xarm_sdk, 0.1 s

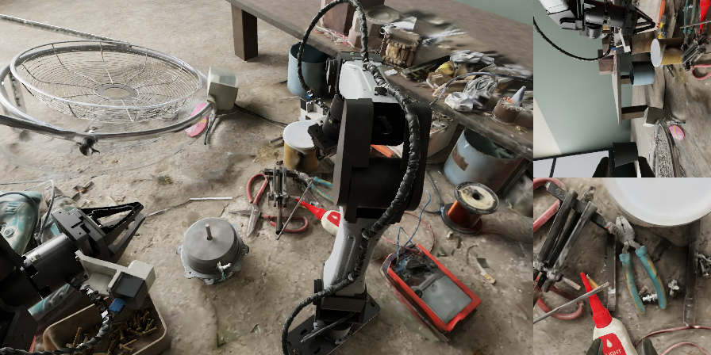R 271 -424 156, 21 0 -98, -7 -100 -1, 27. L 227 -4 304, 27 -95 -14, -1 15 -99, 20. Camera -117 3 702, 55 -38 -74, -57 -82 0
right.set_servo_cartesian([270.6, -424.3, 155.8, -179.3, -12.2, -4.4])
right.set_gripper_position(243)
left.set_servo_cartesian([227.3, -3.9, 304.0, -98.2, 1.7, -164.3])
left.set_gripper_position(184)

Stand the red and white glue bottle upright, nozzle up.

right.set_servo_cartesian([230.0, -412.4, 149.3, -180.3, -11.8, 4.8])
right.set_gripper_position(324)
left.set_servo_cartesian([229.0, -4.2, 296.1, -99.4, -0.5, -164.8])
left.set_gripper_position(188)
